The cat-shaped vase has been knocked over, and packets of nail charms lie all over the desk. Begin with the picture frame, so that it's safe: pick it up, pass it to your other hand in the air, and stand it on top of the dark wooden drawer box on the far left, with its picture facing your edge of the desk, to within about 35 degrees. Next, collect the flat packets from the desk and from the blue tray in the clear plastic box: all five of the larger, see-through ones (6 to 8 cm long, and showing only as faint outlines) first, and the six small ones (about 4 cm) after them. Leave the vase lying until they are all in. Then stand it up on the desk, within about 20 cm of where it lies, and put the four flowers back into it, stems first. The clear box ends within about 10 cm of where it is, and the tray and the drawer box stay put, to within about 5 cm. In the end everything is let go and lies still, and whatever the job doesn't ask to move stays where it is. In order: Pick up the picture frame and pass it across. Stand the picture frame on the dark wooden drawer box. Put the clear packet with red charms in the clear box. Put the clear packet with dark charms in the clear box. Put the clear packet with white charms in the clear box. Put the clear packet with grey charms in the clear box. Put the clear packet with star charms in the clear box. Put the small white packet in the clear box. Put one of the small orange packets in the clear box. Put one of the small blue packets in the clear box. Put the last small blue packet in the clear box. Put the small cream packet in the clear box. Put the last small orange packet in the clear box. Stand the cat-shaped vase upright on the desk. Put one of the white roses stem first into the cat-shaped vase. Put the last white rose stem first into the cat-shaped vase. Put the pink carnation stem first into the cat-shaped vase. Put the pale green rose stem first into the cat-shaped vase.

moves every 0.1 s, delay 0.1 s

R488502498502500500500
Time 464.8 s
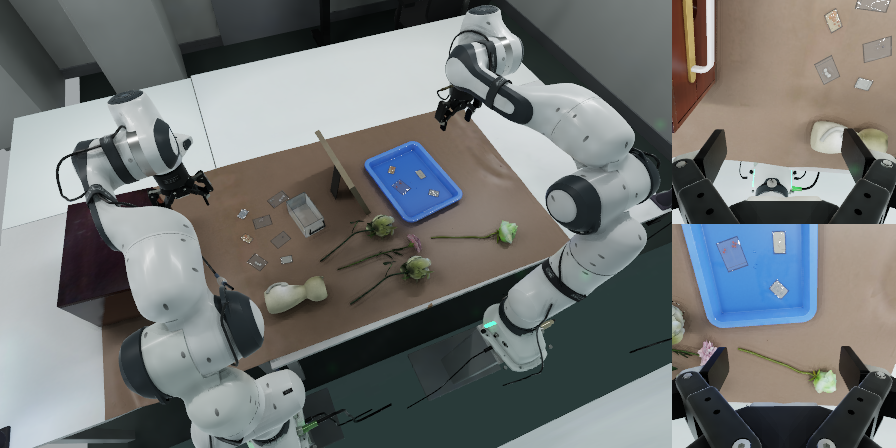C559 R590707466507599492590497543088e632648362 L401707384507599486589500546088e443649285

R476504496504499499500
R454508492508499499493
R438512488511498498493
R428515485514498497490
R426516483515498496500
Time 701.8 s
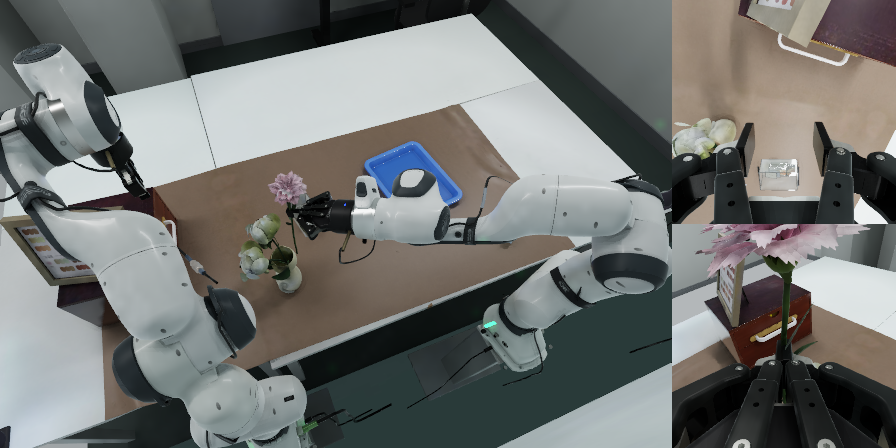C559 R470677365410533527532511594001e633645335 L384673378500600499445501584049e440649286

R502499501
R502499501
R502499500
R502499500
R502499500
R492503504
R481506508
R469511511
R458515512
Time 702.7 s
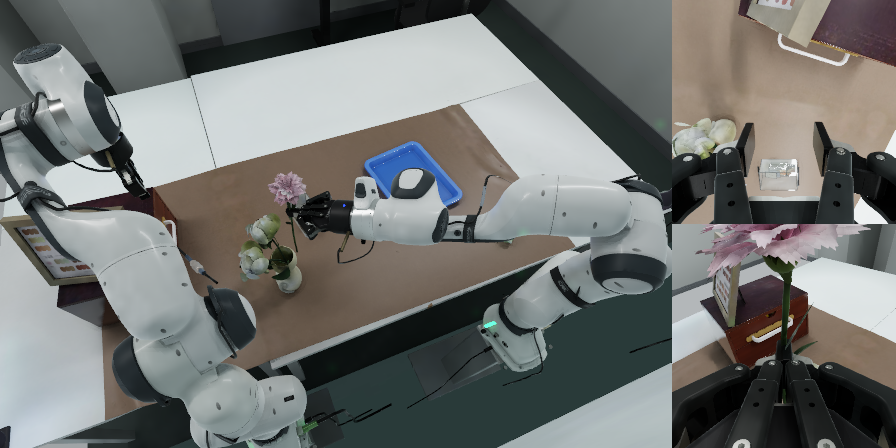C559 R469678366410533529534509594001e631645336 L384673378500600499445501584049e440649286

R459523510497498500499
R464530508496497500499
R474536504496497500499
R482538500497497500499
R488538496498497500499
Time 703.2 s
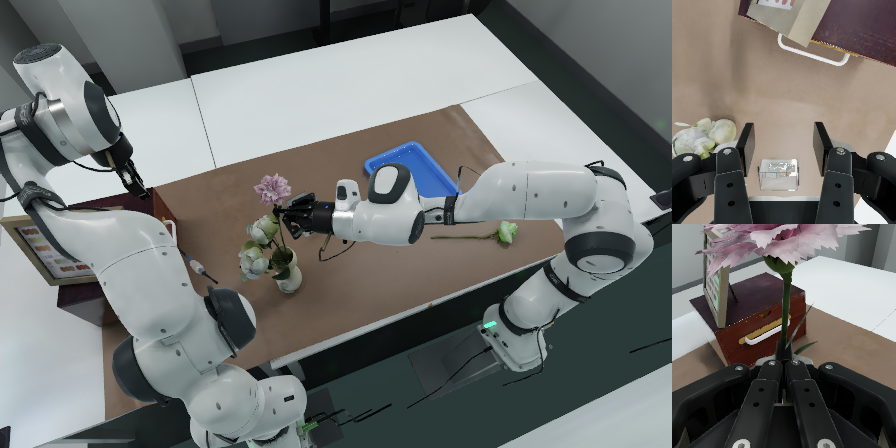C559 R460687371410533530534509594001e622647345 L384673378500600499445501584049e440649286

R491538492
R492539491
R492540490
R492542491498498499499
R492546491497499498499
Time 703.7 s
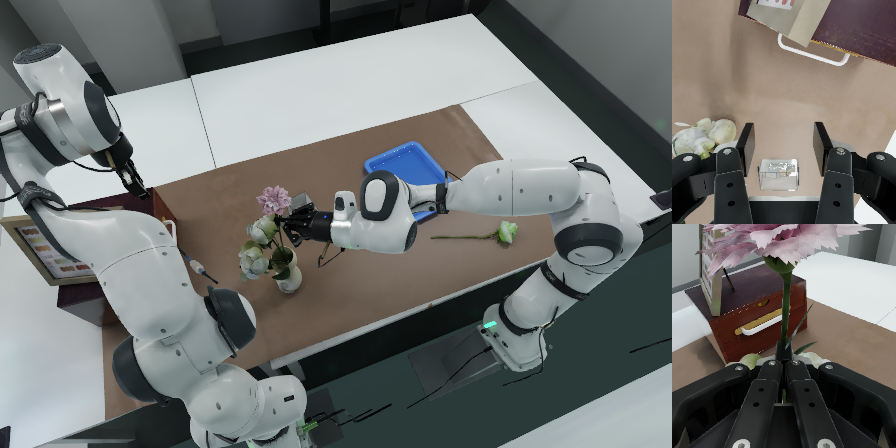C559 R459699372410532529533509594001e618648350 L384673378500600499445501584049e440649286

R493549491497499497499
R493551491497499496499
R493550490498498495499
R493548490498498494499
R493547489498498493499
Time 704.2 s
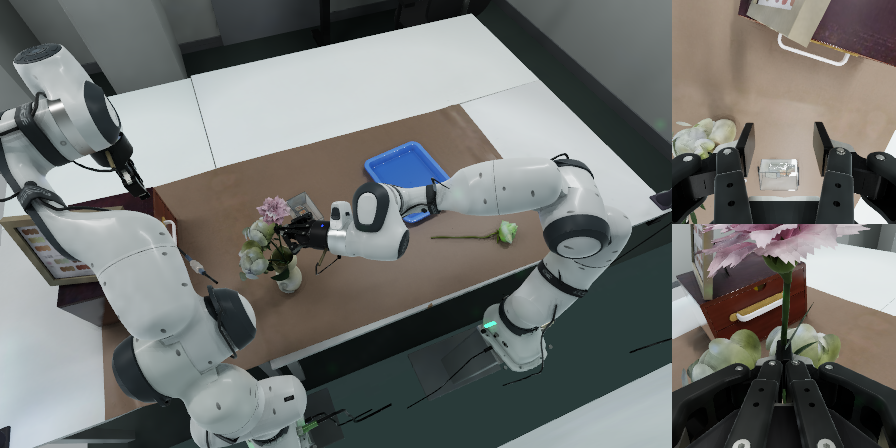C559 R457711372411534529534511593001e614651354 L384673378500600499445501584049e440649286

R493546489498498492499
R493547489499497491499
R493547490499498490499
R493547491498498490499
R492546491498498490499
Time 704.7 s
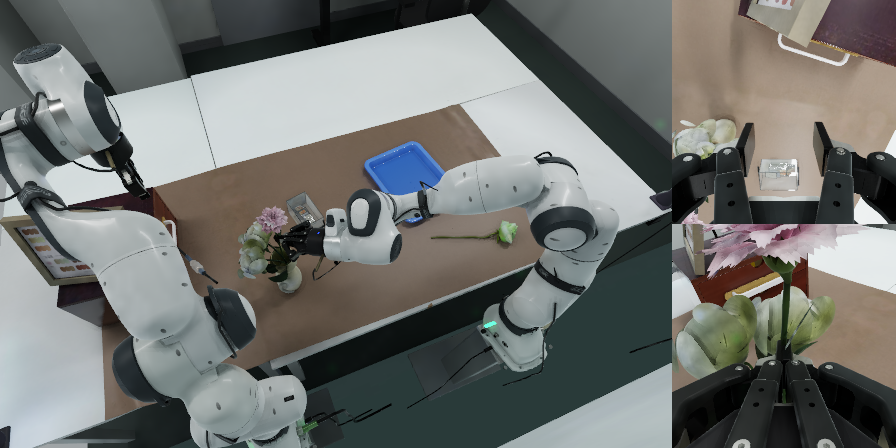C559 R455723372413540527534510593001e610653359 L384673378500600499445501584049e440649286

R493536491498498492499
R493526491499498493499
R494518490499498495499
R494514490500498496499
R495513490500498497499
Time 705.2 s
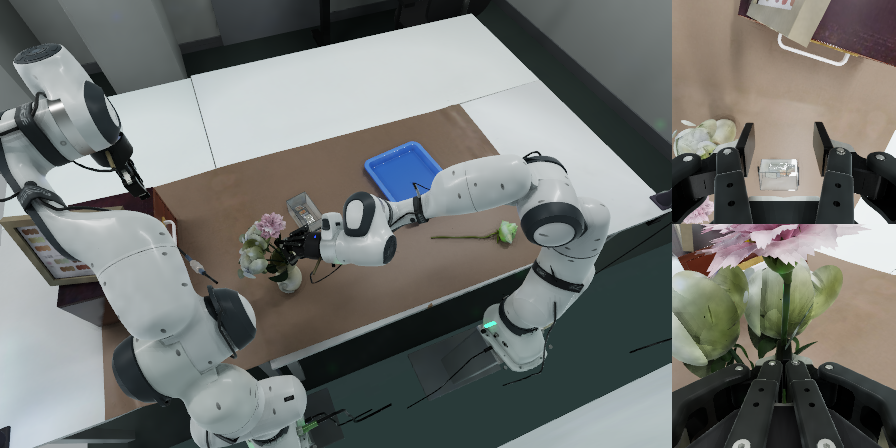C559 R455730372415545527535510593001e607655362 L384673378500600499445501584049e440649286

R495513490500498497499
R496512491499498497499
R496510494500498497499
R498507497
R499503499
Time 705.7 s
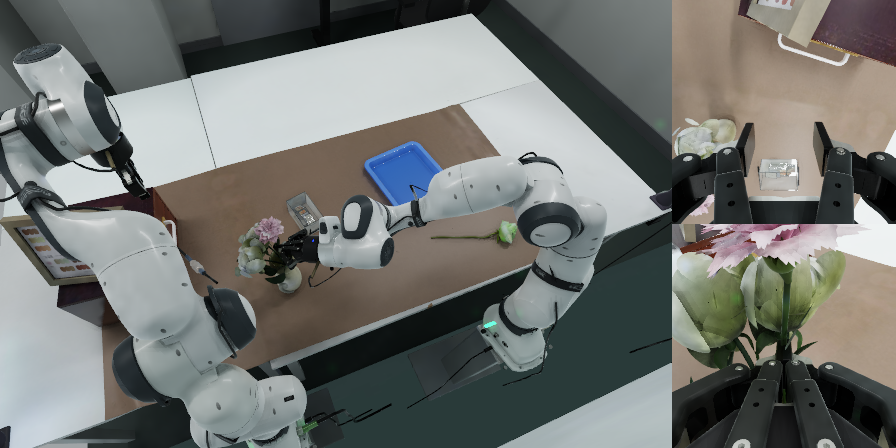C559 R454732370416547526534509594001e606656362 L384673378500600499445501584049e440649286

hold
R501497499
R501497499
R501497499
R501497499
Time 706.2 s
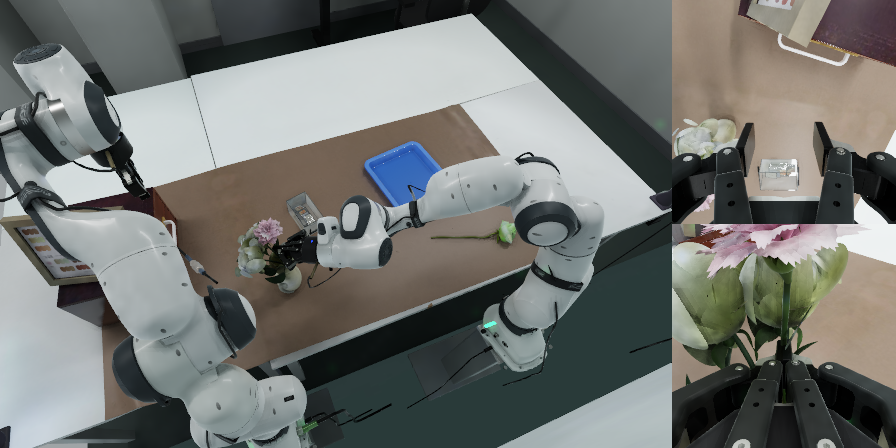C559 R453734370416548525533509594001e605657363 L384673378500600499445501584049e440649286

R502498499
R502498500
R502498500
R502499500
R502499500500501500540
R502499501500501500540
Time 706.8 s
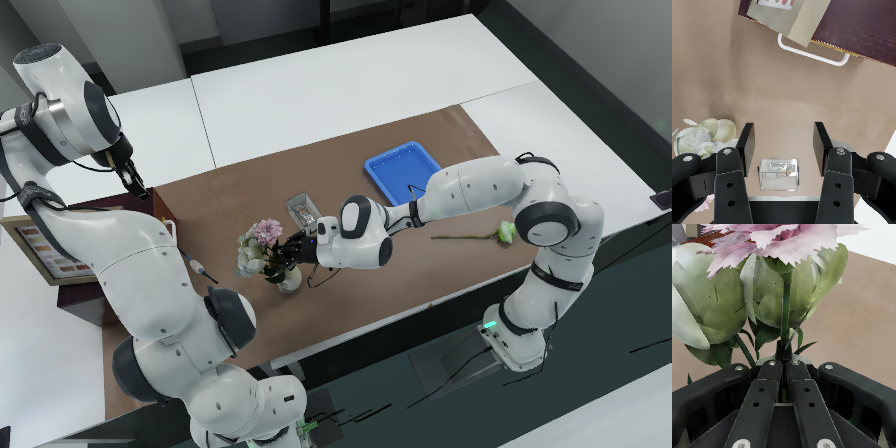C559 R453733370416548525533509594002e605657363 L384673378500600499445501584049e440649286

R502499501500501500540
R502499501501500500539
R502499501501500500526
R502499501501500500513
R502499501
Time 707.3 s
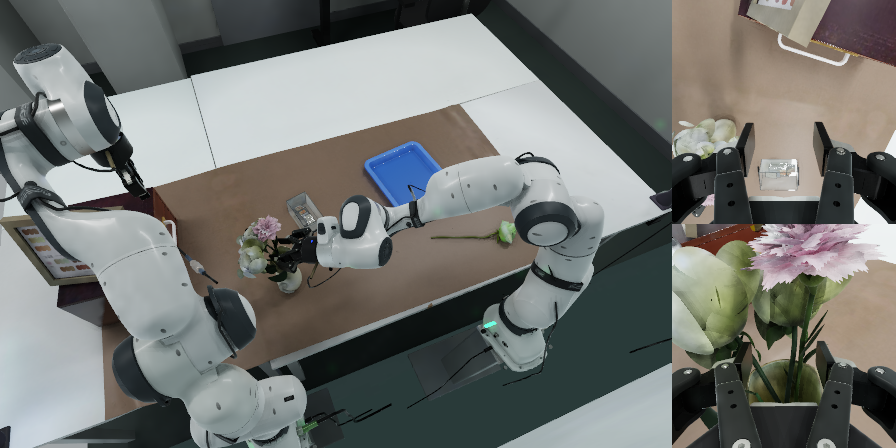C559 R453733370416548525533509594055e605657363 L384673378500600499445501584049e440649286

R502499501
R502499501
R502499501
R502500501
R502501500
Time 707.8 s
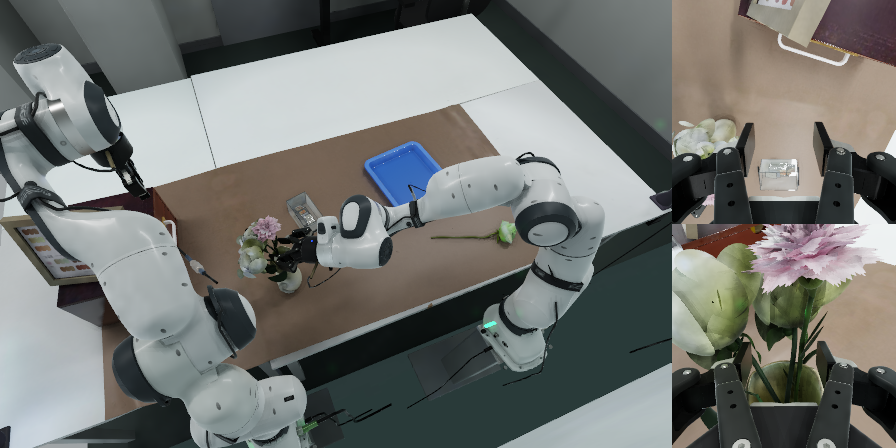C559 R453733370416548525533509594055e605657362 L384673378500600499445501584049e440649286

R502502500
R514501497
R526500493
R539498489
R548494487
R556493490499506500500
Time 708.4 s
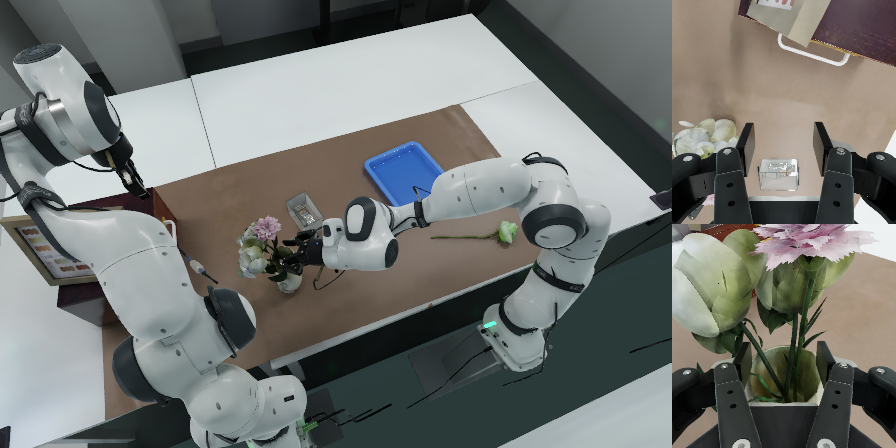C559 R458733367416549524532508594055e609654359 L384673378500600499445501584049e440649286

R560494494498510499500
R562496503501514494495
R563498509504517490495
R565500516508517485492
R566501521511517483500
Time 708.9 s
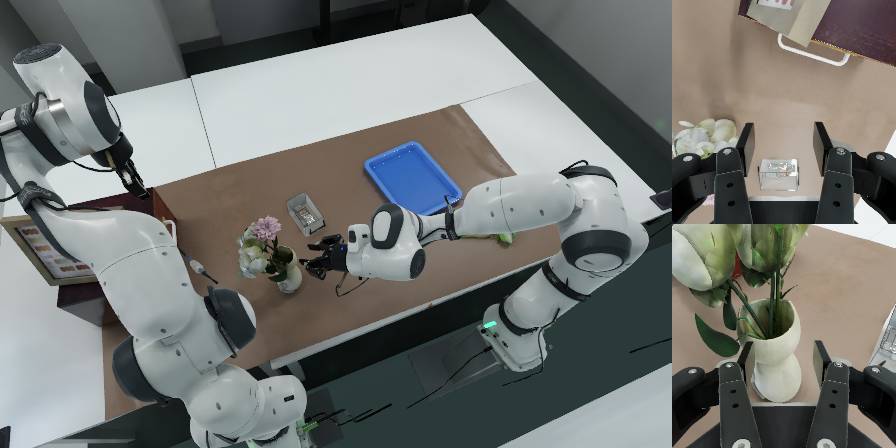C559 R477733366423555533543505590050e622647344 L384673378500600499445501584049e440649286

R569502524512517480493
R570501523512516479500
R578500522512514472493
R585500521511512467500
R590501521507508462493
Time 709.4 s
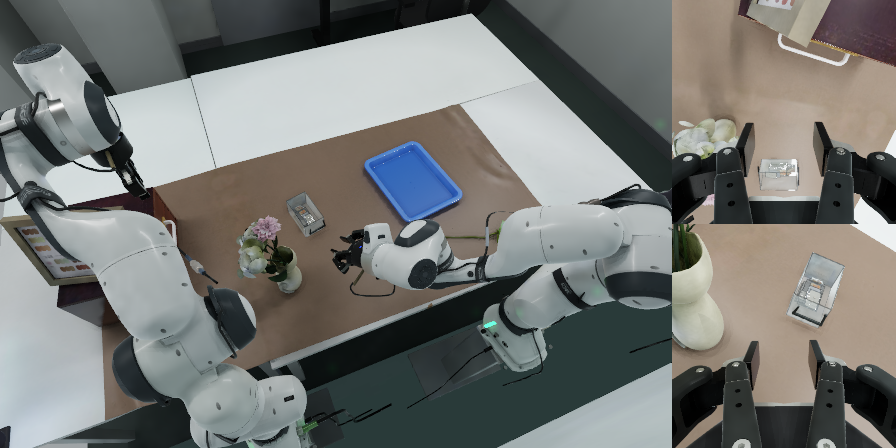C559 R502736376452568556558477578042e636645328 L384673378500600499445501584049e440649286

R591503520503505460500
R590505520496500460495
R588508520491498460500
R586510519485494463500
R585512518480492465500
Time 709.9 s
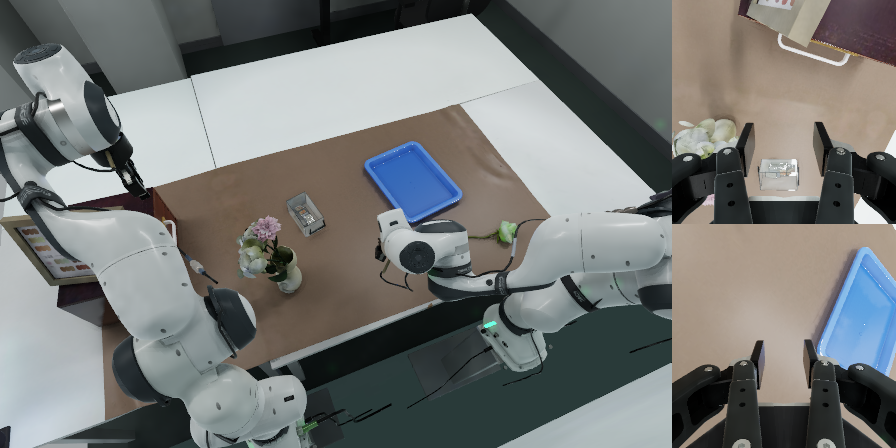C559 R537739387497581559541448574035e650646324 L384673378500600499445501584049e440649286

R584513517475490471500
R584513517472488475500
R583513516470487482500
R583513515469487487500
R583514514470488494500
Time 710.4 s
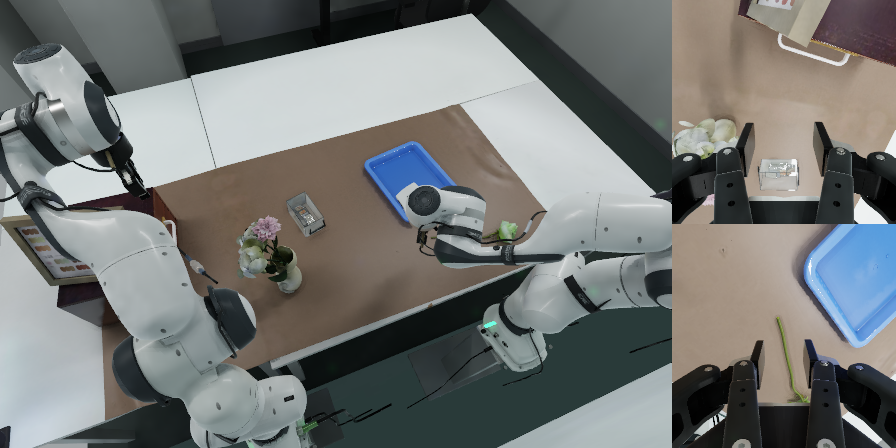C559 R570744398525591532514464592035e657647327 L384673378500600499445501584049e440649286

R582515514471488500500
R582516514473490506500
R583516515475493511500
R583516516478497515500
R582516516481500518500
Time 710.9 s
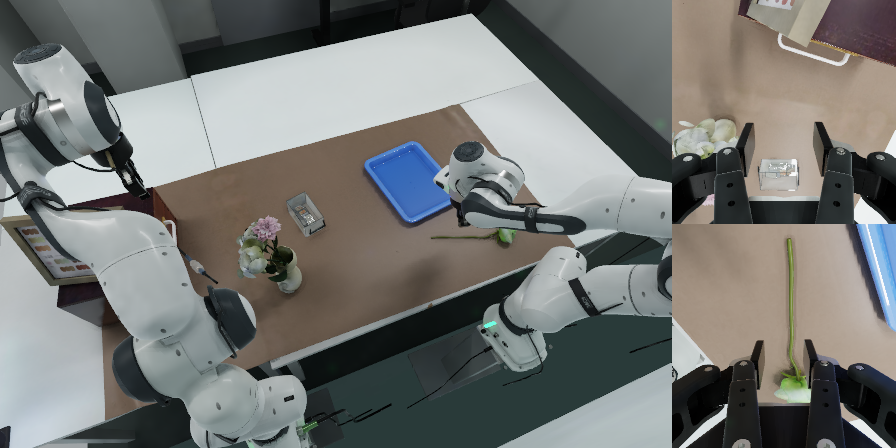C559 R602751407523597501502499600035e669650327 L384673378500600499445501584049e440649286

R574521514485501518500
R566527512489502518500
R543534506494502512500
R524538501498502506500
R510528499
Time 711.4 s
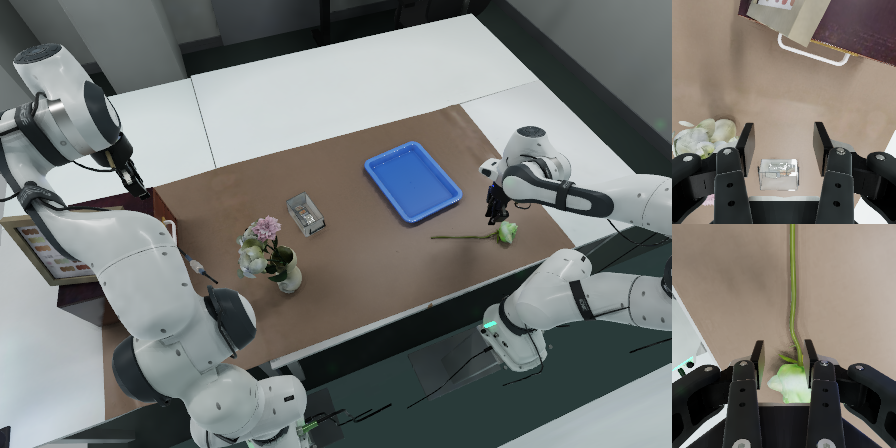C559 R627760412500598482503518598035e676654323 L384673378500600499445501584049e440649286

R505518501
R507509505501499496500
R509504508501499496500
R510503509501499496500
R510503509501499496500
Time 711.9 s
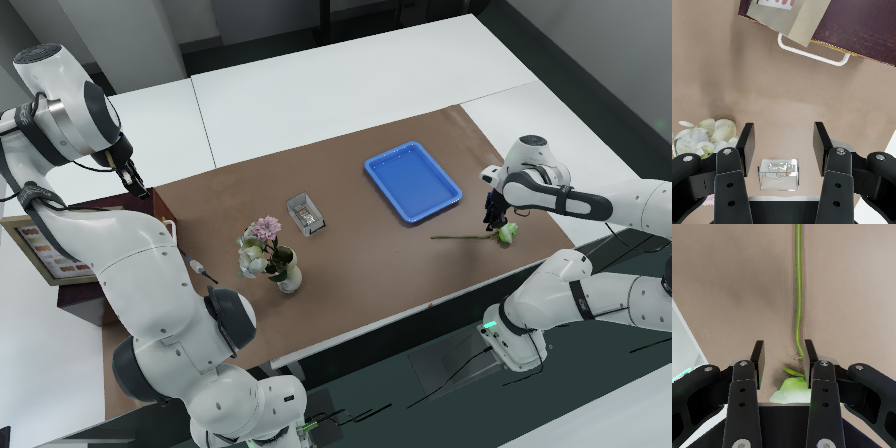C559 R627765410497598481503519598035e677654323 L384673378500600499445501584049e440649286

R509503508501499496500
R508503507500500497500
R506502505
R504500504
R502498503
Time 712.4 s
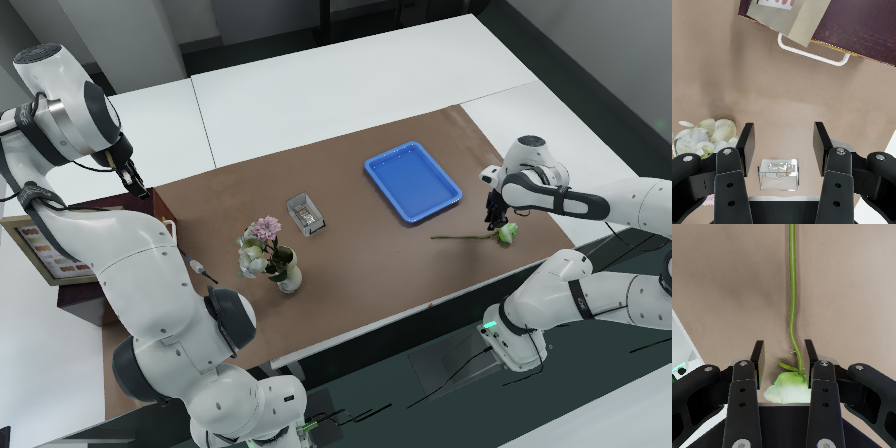C559 R629767412500598482503518598035e676653324 L384673378500600499445501584049e440649286

R501498502
R500498500
R499499499
R499499498
R499499498
R499499498
R499499498
R499499498
R499499498
R499499498
R499511496
R499522494
R499536492
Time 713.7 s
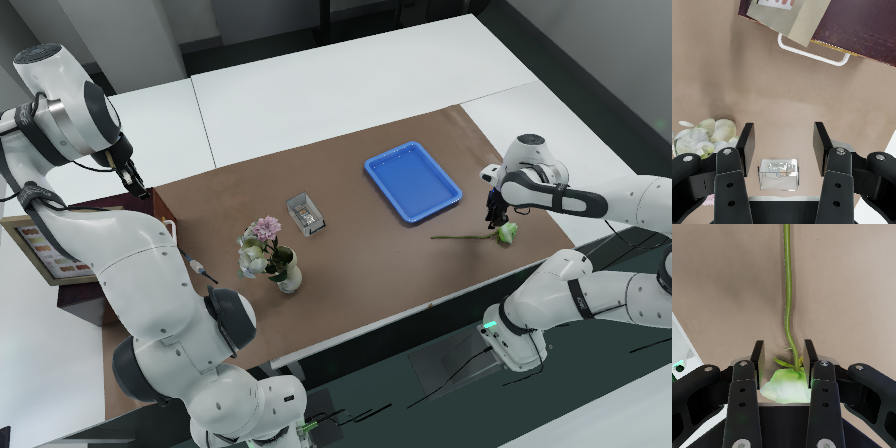C559 R630767413501598482503518598035e674652325 L384673378500600499445501584049e440649286

R499547491
R500546492
R500541493
R500533496
R500528498
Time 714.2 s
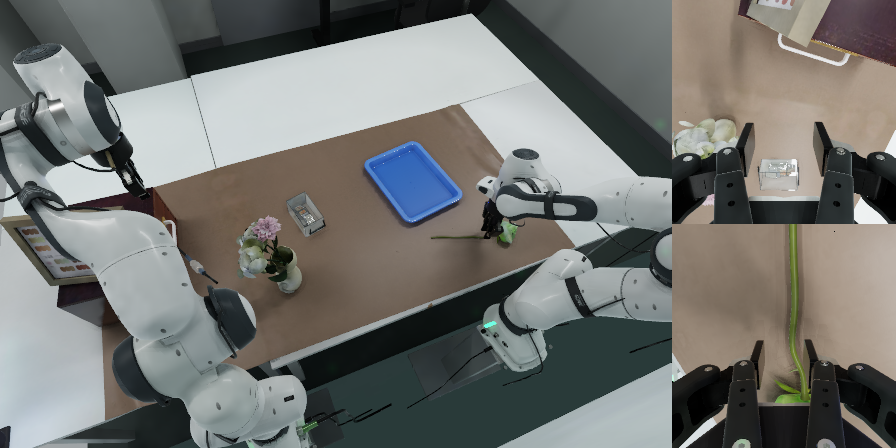C559 R630779409499598481503519598035e671650329 L384673378500600499445501584049e440649286

R499520499
R498513500
R498509500
R497506500
R497506500
